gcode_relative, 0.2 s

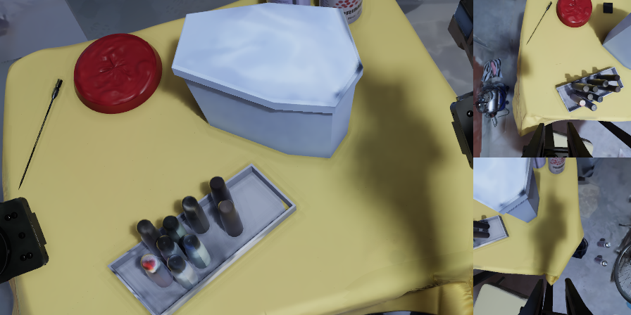R 262 -222 254, 47 8 -88, 15 -99 -1, 24. L 250 257 256, 46 -2 -89, 10 -99 8, 24. Camera -7 0 860, 43 3 -90, -19 -97 -13

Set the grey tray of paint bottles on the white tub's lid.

T1 G91 G1 X-2.7 Y20.7 Z-18.8 A0.1 B-1.5 C3.3 S24.2
T2 G91 G1 X-8.5 Y-3.6 Z-16.3 A-1.8 B-1.2 C4.0 S24.4
